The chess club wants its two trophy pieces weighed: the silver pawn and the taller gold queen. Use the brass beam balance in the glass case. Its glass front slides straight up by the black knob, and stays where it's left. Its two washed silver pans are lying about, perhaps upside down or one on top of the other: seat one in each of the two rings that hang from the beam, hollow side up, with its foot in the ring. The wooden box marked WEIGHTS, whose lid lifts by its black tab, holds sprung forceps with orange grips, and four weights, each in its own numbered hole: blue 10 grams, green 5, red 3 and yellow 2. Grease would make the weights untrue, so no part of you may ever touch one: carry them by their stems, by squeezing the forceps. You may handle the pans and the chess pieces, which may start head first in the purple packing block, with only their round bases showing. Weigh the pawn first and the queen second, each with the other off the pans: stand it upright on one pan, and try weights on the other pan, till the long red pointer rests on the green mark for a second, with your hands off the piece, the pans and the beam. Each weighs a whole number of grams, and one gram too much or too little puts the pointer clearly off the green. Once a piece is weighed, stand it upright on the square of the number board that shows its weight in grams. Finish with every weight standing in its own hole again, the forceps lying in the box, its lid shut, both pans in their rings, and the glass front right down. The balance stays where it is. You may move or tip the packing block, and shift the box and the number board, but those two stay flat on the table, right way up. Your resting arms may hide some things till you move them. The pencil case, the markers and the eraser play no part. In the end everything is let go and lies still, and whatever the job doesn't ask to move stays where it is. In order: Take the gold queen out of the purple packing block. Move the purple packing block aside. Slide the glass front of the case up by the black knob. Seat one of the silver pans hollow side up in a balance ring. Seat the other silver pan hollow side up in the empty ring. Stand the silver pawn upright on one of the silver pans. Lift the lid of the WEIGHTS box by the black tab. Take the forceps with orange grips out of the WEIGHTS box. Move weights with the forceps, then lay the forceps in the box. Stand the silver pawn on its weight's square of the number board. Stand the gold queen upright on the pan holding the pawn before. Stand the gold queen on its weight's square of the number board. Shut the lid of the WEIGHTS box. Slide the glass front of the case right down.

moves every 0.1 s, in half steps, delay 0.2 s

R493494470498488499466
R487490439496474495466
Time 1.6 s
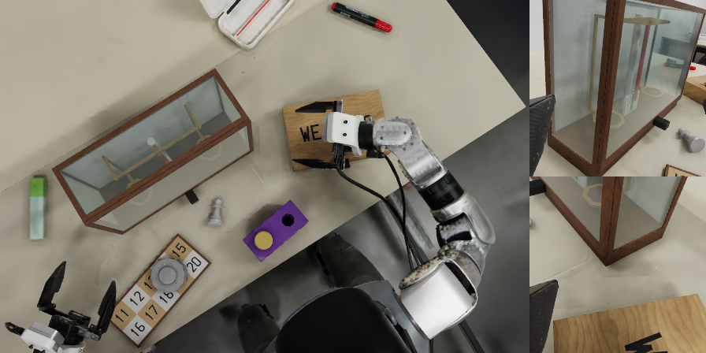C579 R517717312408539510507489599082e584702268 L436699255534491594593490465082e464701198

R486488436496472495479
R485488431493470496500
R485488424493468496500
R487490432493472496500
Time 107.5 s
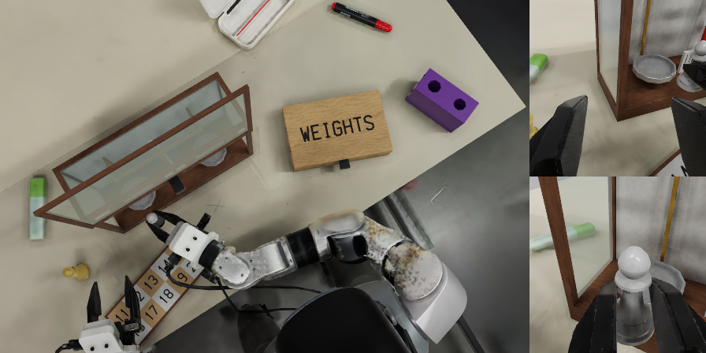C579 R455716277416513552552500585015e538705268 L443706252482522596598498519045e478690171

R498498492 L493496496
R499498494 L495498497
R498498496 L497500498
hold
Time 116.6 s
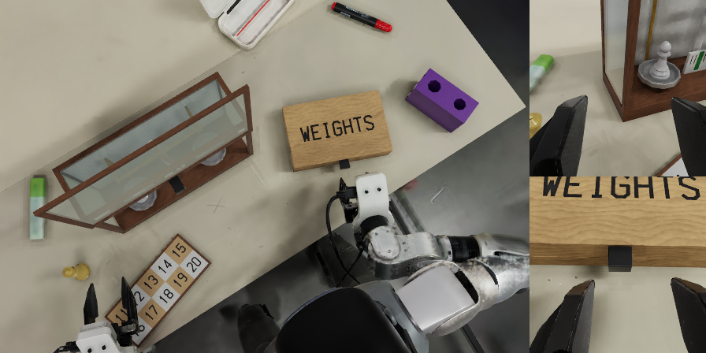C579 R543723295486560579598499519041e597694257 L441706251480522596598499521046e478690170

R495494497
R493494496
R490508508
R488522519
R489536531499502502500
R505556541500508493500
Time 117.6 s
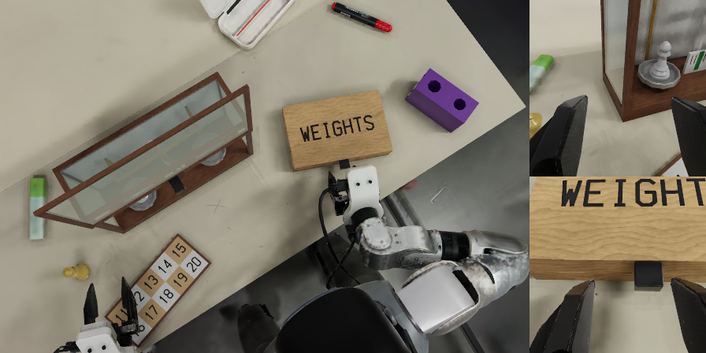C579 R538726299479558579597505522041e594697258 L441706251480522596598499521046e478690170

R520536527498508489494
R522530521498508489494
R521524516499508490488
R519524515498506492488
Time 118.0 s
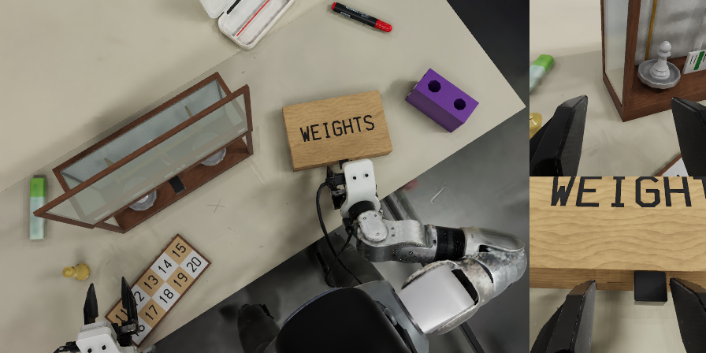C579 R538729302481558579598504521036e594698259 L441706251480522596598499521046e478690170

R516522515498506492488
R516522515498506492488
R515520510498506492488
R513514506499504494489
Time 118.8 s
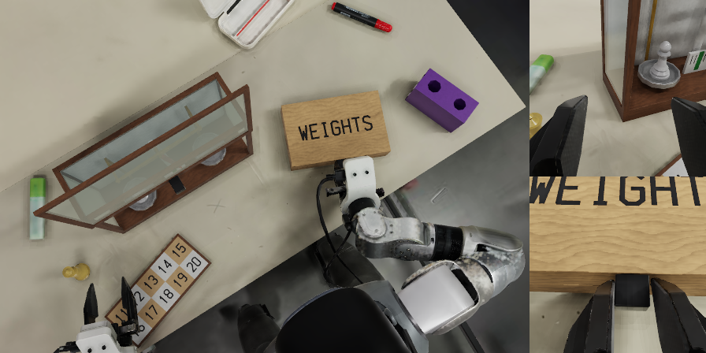C579 R539731303483559579598502519018e593698259 L441706251480522596598499521046e478690170

R510468511520502499504
R508448517529502500500
R502434523534502503500
R502434527536502504500
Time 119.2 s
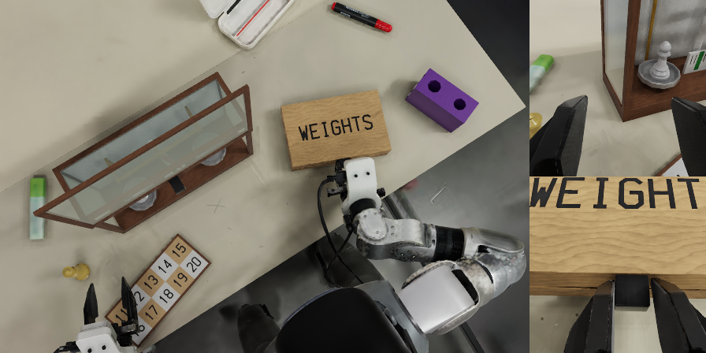C579 R540729304483555582598501519018e594698259 L441706251480522596598499521046e478690170

R501434532534502506500
R500434538532502506500
R499436542530504505500
R499438547524504503500
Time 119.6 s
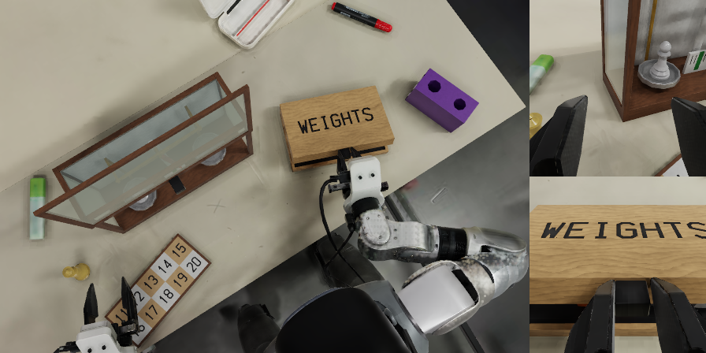C579 R539718308481539590598501520018e594697260 L441706251480522596598499521046e478690170

R499442549518504502500
R500452552510502499500
R499458554506504499500
R498464558e488488533
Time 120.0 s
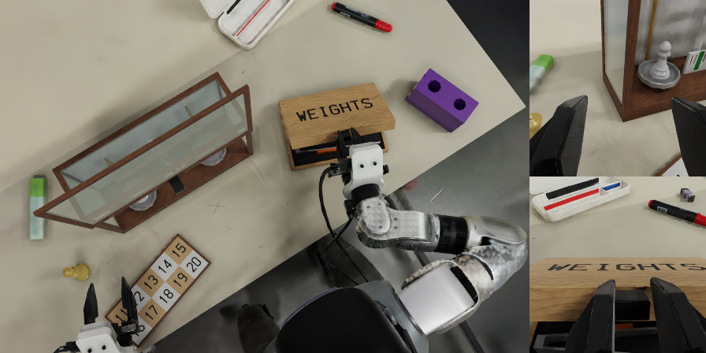C579 R538709315481529594598501520018e593695265 L441706251480522596598499521046e478690170

R499468561
R500476562
R501482565
R502490563494504498500
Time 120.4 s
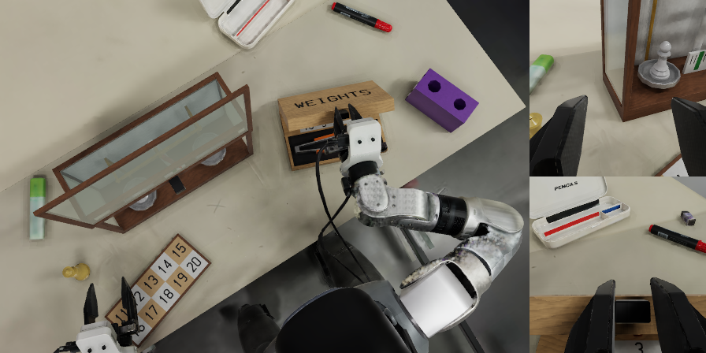C579 R536703324481527594598501520018e591693271 L441706251480522596598499521046e478690170

R504496557491504496500
R506502547489504495500
R508506531492504495500
R509508527492504495500
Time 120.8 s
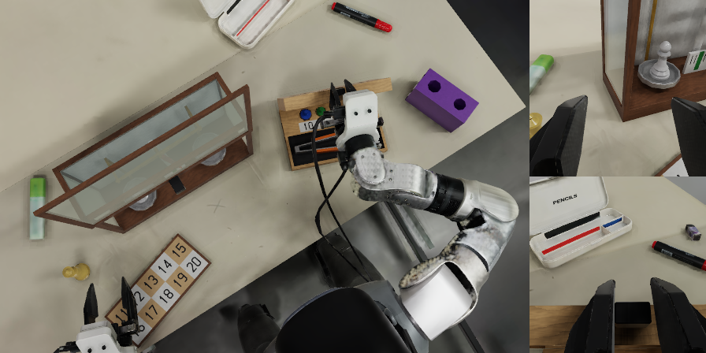C579 R534700332480529594598502520018e588691276 L441706251480522596598499521046e478690170

R510510525492504495500
R510510525492504495500
R510510525492504495500
R510512525493504493500
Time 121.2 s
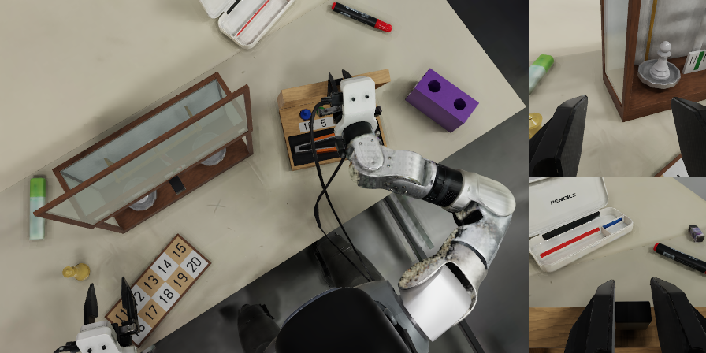C579 R533700336480532593598502520018e586690278 L441706251480522596598499521046e478690170

R511512524493504493500
R511512519493504493500
R512512515494506494500
R512512510494506494500
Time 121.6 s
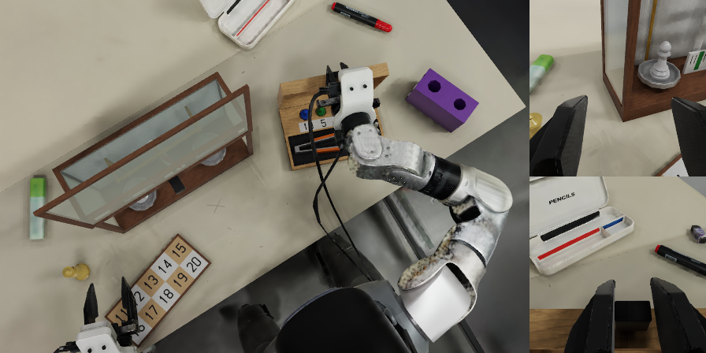C579 R533700338480534592598502521018e585689279 L441706251480522596598499521046e478690170

R513512509496504495500
R515512507496504495500
R515512507496504495500
R515512507496504495500
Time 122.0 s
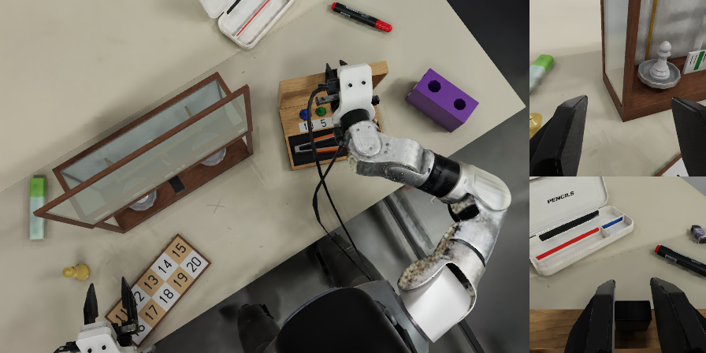C579 R533700339480534592598502520018e585689280 L441706251480522596598499521046e478690170

R514510504496504495500
R511508502498504496500
R511508502498504496500
R511508502
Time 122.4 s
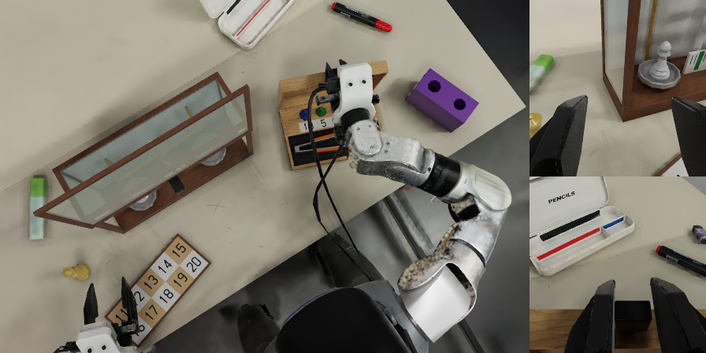C579 R533700339480534592598502521018e585689280 L441706251480522596598499521046e478690170

R509508501
R508506503
R508506503
R509506501
R509506501
R509508501
R509508501
R509506501
R509506501497504498532
R509508501497504498532
R502494504503502502522
R494494501503498502505
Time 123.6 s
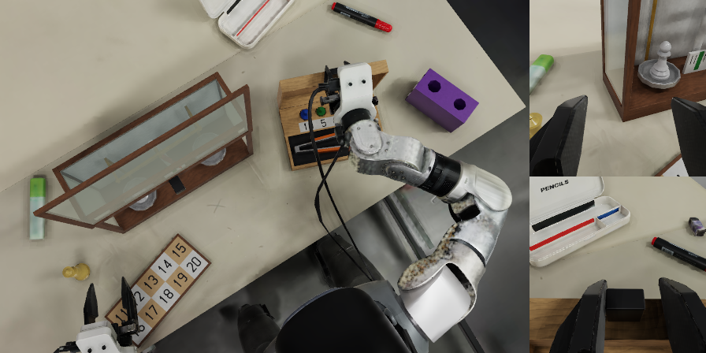C579 R535702340484538591598499518045e585689280 L441706251480522596598499521046e478690170

R496494500
R497494501
R497494501
R502486475
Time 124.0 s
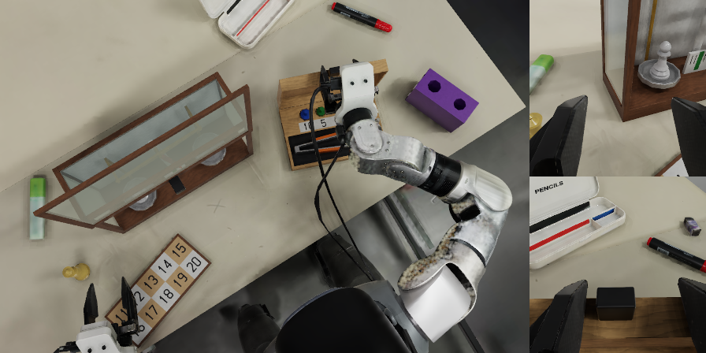C579 R535703340483537591598500518049e586688279 L441706251480522596598499521046e478690170

R506478449
R506480442499490494494
R503482452497482491494
R501496465494474484494
R496508469491470480500
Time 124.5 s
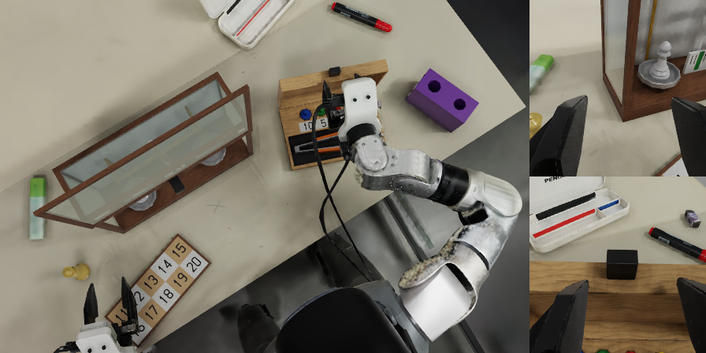C579 R536702332481539590597497522046e589687277 L441706251480522596598499521046e478690170

R497514475490468479500
R496514476488468478500
R501516479488468478500
R500516481488468478500
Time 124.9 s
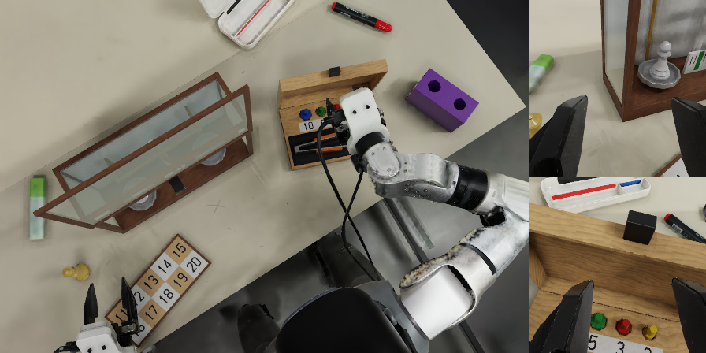C579 R536705325469549581589486543042e594679276 L441706251480522596598499521046e478690170

R504518486485468479500
R506516490485468479500
R512518493484470478500
R512516496484470478500e498476503
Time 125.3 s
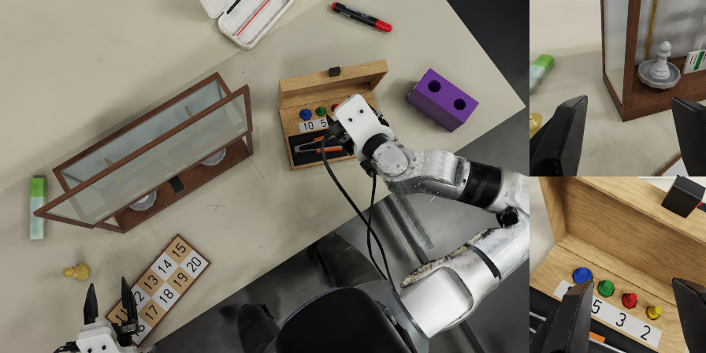C579 R535708321460561568575479563042e595672275 L441706251480522596598499521046e478690170

R513516501484470478500e493482507
R515516503484472478500
R518520502485472476500
R519524500483472475500
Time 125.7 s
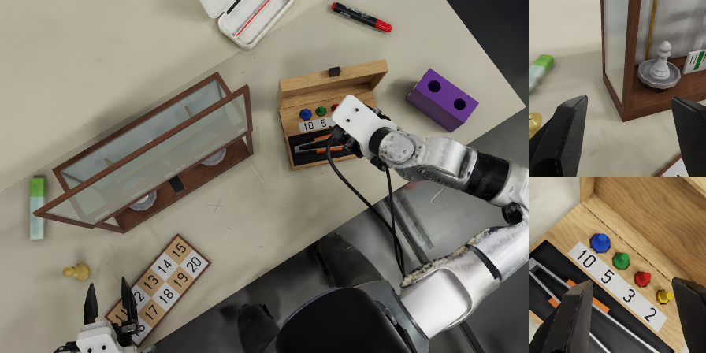C579 R536712319456572554560479577042e595668276 L441706251480522596598499521046e478690170

R519524500482472472500
R518524502482474472500
R516528498481474471500
R514528497482474469500
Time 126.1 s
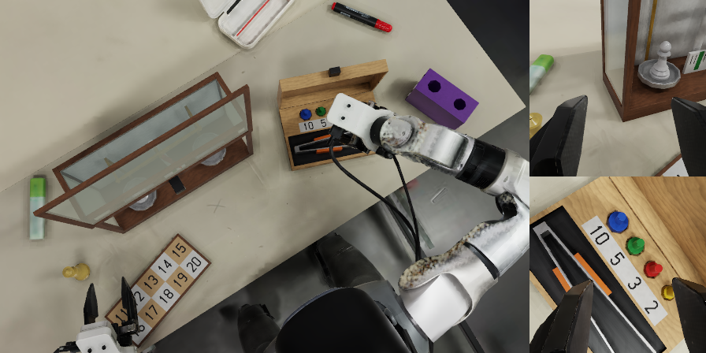C579 R537715318457583535537481591042e591667280 L441706251480522596598499521046e478690170

R509524497482474469500
R508524495485474469500
R506522494485476469500
R503522495485474469500
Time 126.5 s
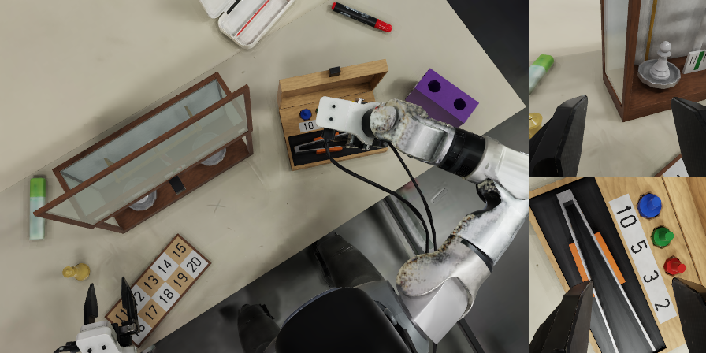C579 R536718316466593518516487598042e585668285 L441706251480522596598499521046e478690170

R499518494486476470500
R498516496490478475500
R497512498492482478500
R496508502495486482500
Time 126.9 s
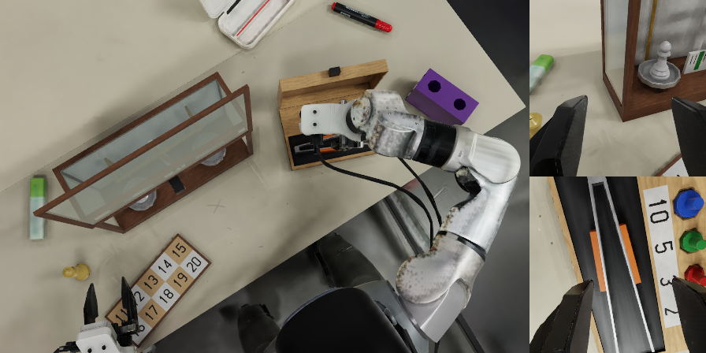C579 R535721313481598505498495600042e578668289 L441706251480522596598499521046e478690170

R492504502495486485500
R490504501495486485500
R490502501496486488500
R494500506500492493500
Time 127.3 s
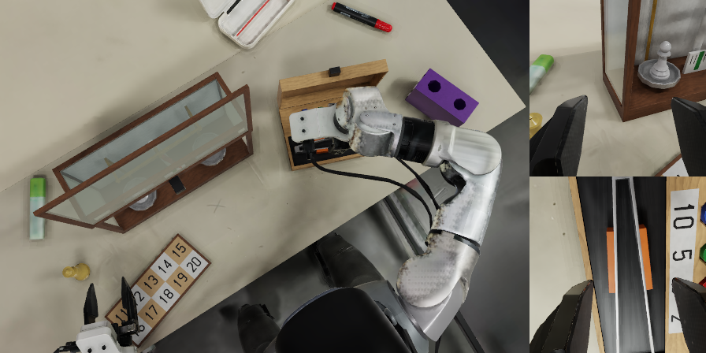C579 R533723312491600498488501599042e573668292 L441706251480522596598499521046e478690170

R497496508
R496494509
R494492510
R494492510
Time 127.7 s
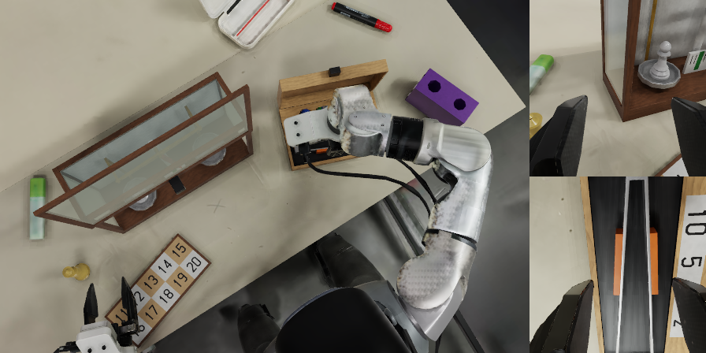C579 R533724311495600496484503599042e570668292 L441706251480522596598499521046e478690170

R494492510
R496494507
R497496505
R498498503
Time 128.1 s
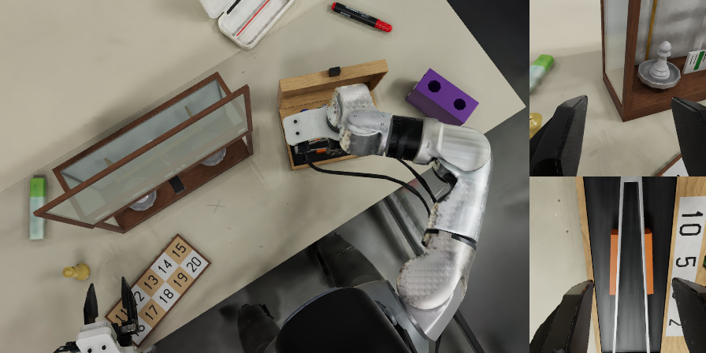C579 R533724312494600497484502599042e570668292 L441706251480522596598499521046e478690170

hold
hold
hold
R504516500
